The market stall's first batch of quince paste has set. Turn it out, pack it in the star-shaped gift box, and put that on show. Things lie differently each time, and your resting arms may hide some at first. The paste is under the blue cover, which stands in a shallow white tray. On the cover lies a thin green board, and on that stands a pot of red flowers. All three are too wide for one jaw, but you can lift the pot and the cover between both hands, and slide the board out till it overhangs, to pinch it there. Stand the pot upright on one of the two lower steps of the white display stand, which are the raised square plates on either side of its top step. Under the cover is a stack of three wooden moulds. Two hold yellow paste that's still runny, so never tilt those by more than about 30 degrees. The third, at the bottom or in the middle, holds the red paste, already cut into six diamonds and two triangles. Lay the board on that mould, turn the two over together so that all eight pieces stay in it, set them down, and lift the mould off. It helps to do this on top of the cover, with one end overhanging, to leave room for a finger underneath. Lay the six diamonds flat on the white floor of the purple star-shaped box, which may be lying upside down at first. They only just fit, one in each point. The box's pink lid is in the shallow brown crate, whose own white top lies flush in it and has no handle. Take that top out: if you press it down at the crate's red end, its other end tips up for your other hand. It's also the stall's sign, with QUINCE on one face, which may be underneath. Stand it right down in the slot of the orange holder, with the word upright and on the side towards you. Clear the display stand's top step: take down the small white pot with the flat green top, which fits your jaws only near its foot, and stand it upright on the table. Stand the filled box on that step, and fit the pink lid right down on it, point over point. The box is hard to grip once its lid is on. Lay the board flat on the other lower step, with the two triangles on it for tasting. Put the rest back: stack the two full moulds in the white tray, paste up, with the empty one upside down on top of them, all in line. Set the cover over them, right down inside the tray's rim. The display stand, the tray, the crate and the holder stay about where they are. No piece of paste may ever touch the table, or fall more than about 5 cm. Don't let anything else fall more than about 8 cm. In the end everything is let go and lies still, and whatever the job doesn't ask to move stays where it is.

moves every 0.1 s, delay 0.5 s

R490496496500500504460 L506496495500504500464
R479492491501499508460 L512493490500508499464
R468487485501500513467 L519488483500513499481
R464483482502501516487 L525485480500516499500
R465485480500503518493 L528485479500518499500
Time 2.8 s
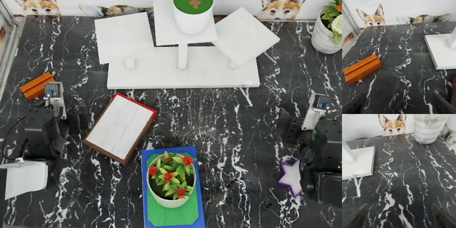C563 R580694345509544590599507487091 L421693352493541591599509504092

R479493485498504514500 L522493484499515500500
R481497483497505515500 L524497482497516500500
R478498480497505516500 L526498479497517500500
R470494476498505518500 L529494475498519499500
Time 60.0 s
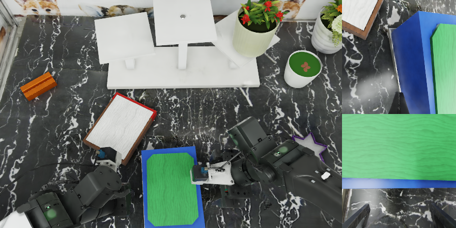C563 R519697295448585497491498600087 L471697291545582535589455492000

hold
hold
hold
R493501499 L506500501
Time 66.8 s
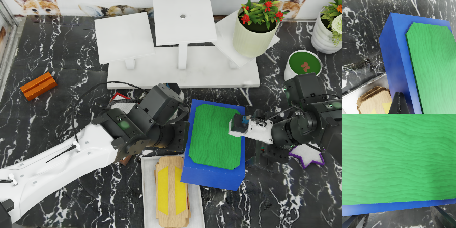C563 R540683315449586508516500599087 L504681322551582526586456473000

R505504526507501510500 L551500514501518487500
R498498520507499510500 L544494506501516487500
R495498517506498510500 L541492501501515487500
R493501513505498510500 L539492498500514488500
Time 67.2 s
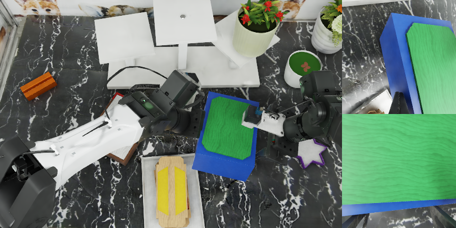C563 R549688322450586512524501597087 L513687332552583522584457467000

R491500511504498510500 L538492495499514488500
R489502508503498510500 L536495492499513488500
R487503504502497510500 L533496488499513488500
R486501501501497510500 L532495485498513488500
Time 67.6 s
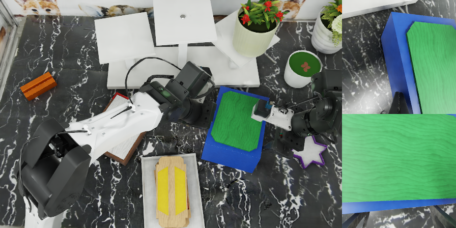C563 R555692328450585516529499596087 L520693340553582519581457462000

R485501500501497510500 L531496485498512488500
R484500499501497510500 L530496484498512488500
R484501499501497510500 L530496483498512488500
R484501498501497510500 L530496483498512488500
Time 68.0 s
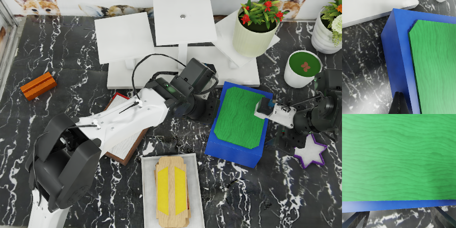C563 R557695331450585519530496595087 L523695343554582520581457460000

R484503496500497510500 L529499482497512488500
R483504495499497510500 L528502480497512489500
R483502494498497509500 L528503480497512489500
R482500494498497509500 L528502479497512490500
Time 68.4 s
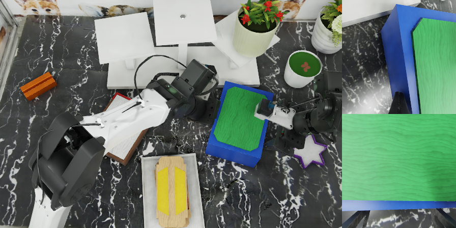C563 R558698332450584520530496595087 L523697344554582520580457459000

R482499494498496509500 L527502478496512490500
R482499494498496509500 L527502478496512490500
R482499494498496509500 L527502478496512491500
R482498494498496509500 L527501478496512491500
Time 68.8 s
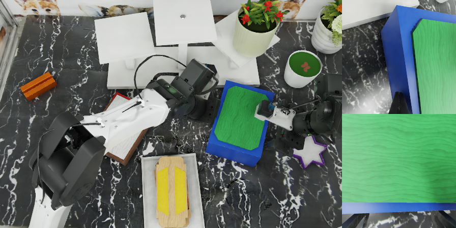C563 R558699332450584521531495595087 L524697345555581520580456459000

R482498494498496509500 L527502478496512491500
R482498494498496509500 L527502478496512491500
R482498494498496509500 L527501478496512491500
R488500492497497506500 L518504481496509494500
R493502490496498504500 L510506483496507496500
R496504488496499502500 L505508485496506498500
R496504488495499502500 L505508485495506498500
R499505487495499501500 L501509486495505499500
R502504488495500501500 L497510488495505500500
R504505488495500500500 L495511489495504501500
R505505487495500500500 L493511489495504501500
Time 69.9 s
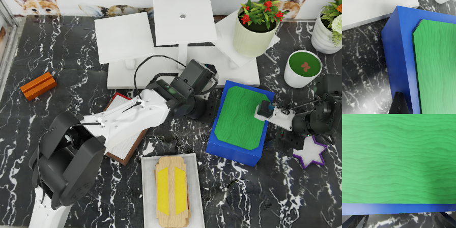C563 R558700332450584521531495595087 L524697345555581521580456459000

R506505486495499500500 L491511490495503501500
R508505486495499500500 L488511491495503502500
R511505485495500500500 L486509492496503502500
R510505485494500499500 L487507493497503502500
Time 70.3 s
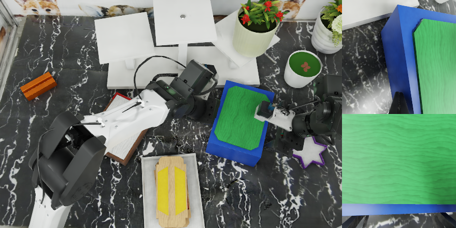C563 R558700332450584521531495595087 L524698345556580520579455458000

R507505485494500499500 L487507494497502502500
R504505485494499499500 L489504495497501502500
R504504486494500499500 L490503496
R504504487494500500500 L490503496
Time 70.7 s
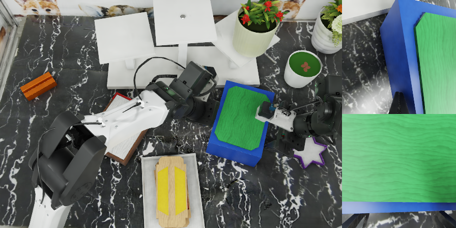C563 R559700332449584521531495595087 L523699344557580518578454458000

R504504487494500500500 L490503496
R503504489495500499500 L490503495
R502503492497500499500 L493502495
R501503495 L496499496
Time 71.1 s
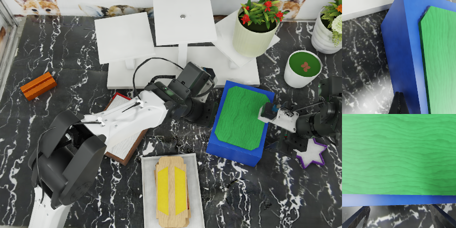C563 R560700331449584521530495595087 L523700343557581517578454457000

R501502497 L499497498
L500497499
R502500501
R502499502
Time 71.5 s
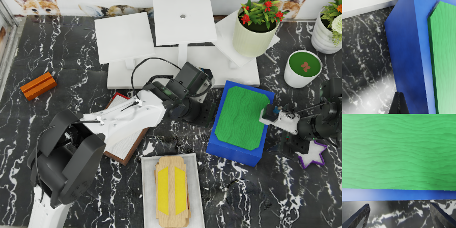C563 R561701329449584518530498595087 L521701343556582515578454458000

R501499502
R501499502
R501498502
R500498502
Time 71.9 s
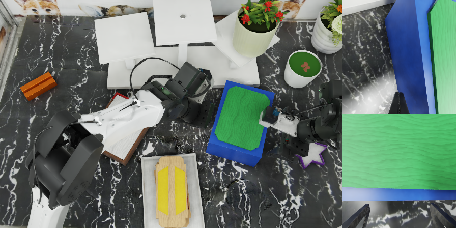C563 R561702328449584516530500595087 L520700342555582515578454458000

R500498502
R500498502
R500498502
R500498502
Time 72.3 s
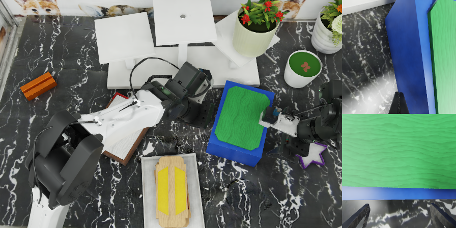C563 R561702328450585516530500595087 L520700342555582515578455458000

R500498502
R500498502
R500498502
R500498502
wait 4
R503486500 L496487498
R507472499 L493473497501499499500
R509457504501499502500 L494461491501495496500
R508451506501499503500 L498453487503491492500
R495454515504497503500 L500454483502486489500
R481458521506497503500 L503459483502482488500
R472471526506497503500 L509469485502482487500
R468482530505498502500 L511475488502482488500
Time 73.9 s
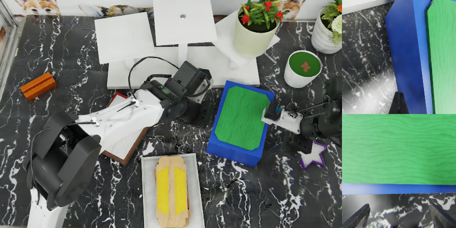C563 R563697330450585519531497595087 L519697341556582515578454458000

R471492533503500502500 L510480492503482488500
R475505539500502501460 L510485493503481488530
R478513543499503499460 L510488492504481488530
R479518543498504498460 L512489492505481487520
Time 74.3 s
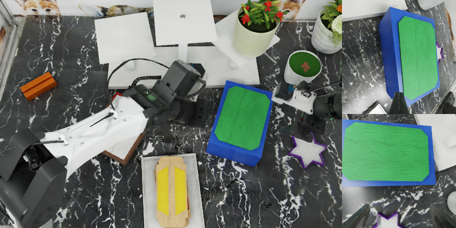C563 R564681338451583527530487595087 L518682335562575523577447465000

R481524540497504498460 L513491490506479485500
R482528538496504497460 L514493489507476483500
R489530527497504498479 L514494488507474481500
R494529517498503498500 L514493490507473479500
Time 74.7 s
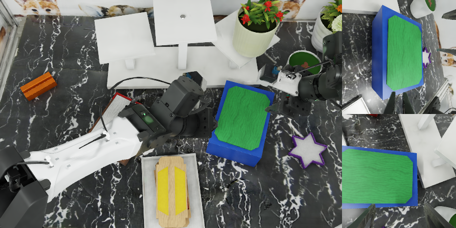C563 R554676348450581530527482595059 L521678328565569532576440476019

R499521508 L511491494508472477500
R499517504 L508490496508472476500
R499517501497501500500 L505491497508472476500
R499517500496501500500 L503496497507472476500
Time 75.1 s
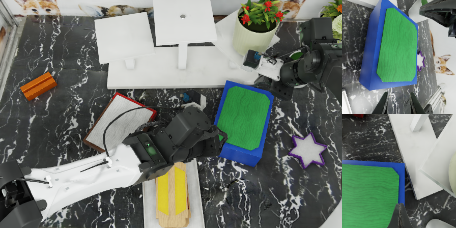C563 R548681359452583529528483594000 L524680320566562543573433485029

R499517499496501500500 L501502498506473477500
R499517499496500500500 L498504498505473477500
R499516499496500500500 L496502499505474477500
R499511499 L495501499505474476500
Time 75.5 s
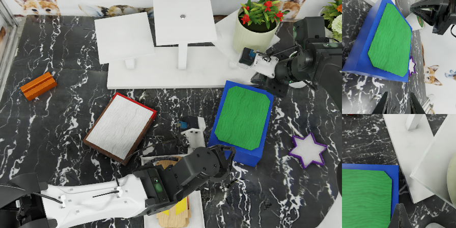C563 R548683362453583532529481594000 L529680312565546561560420496029

R499505500 L494503501505475476500
L493506502504475477500
L493507505503476478500
L494505506503477478500
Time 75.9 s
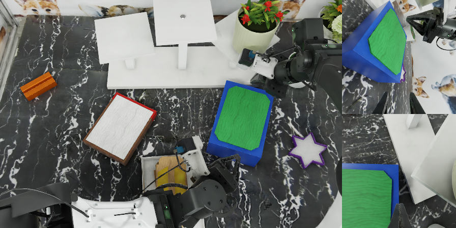C563 R548685362453583530530482594000 L531681308560533573546411503029

L497503508503480479500
L498505508503482481500
L498508511502486486500
L498509512502490490500
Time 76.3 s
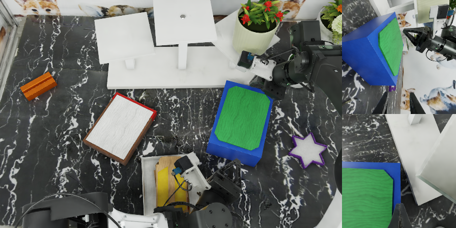C563 R548688362453584529530484594000 L531684306549520585527404507029

L498510512501492494500
L499510511501495496500
L499511512500495498500
L498512512500496499500
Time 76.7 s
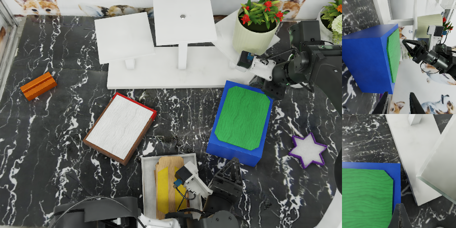C563 R548688362453584529530484594000 L531686308537510592509401508029

L500513511500497500500
L501514511
L501513508
L501511506
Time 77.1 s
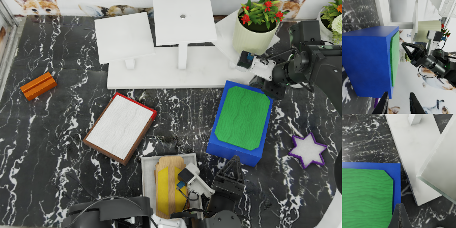C563 R548688362453584529530484594000 L532687310533507594502400507029

L500509504
L500509503
L500509503
L500510503
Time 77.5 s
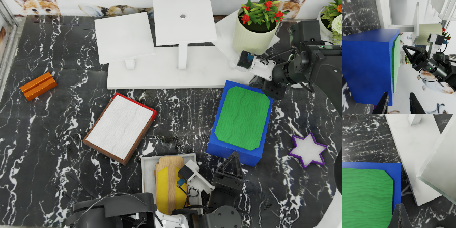C563 R548688362453584529530484594000 L532689313531507595501400507029

L500509503
L500505502
hold
hold
